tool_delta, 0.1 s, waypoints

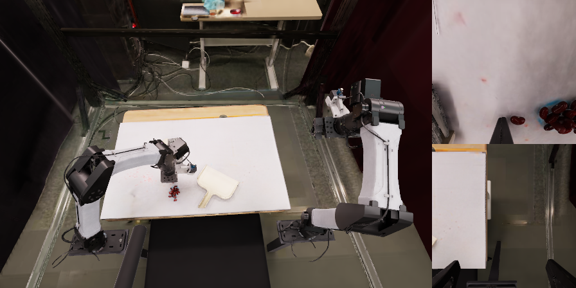R 376 611 420, -2 91 42, 100 0 6, 94. L -205 907 373, -4 100 1, 11 1 -99, 0. Camera 920, -1 85 52, 100 1 0

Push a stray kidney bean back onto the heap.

R500499500499501500501 L503522494498503497500
